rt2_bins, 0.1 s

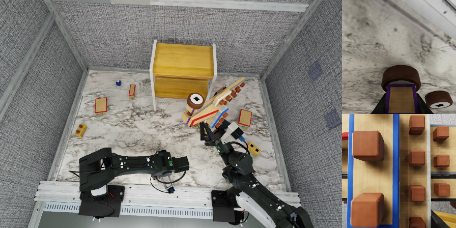R 241 -137 350, 69 54 48, 68 -72 -16, 63. L 120 49 43, 22 16 -96, -52 85 2, 31. Camera -91 0 981, 48 0 -88, 4 -100 2

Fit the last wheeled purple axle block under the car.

0 128 128 128 128 128 128 194 137 129 132 114 134 146 255
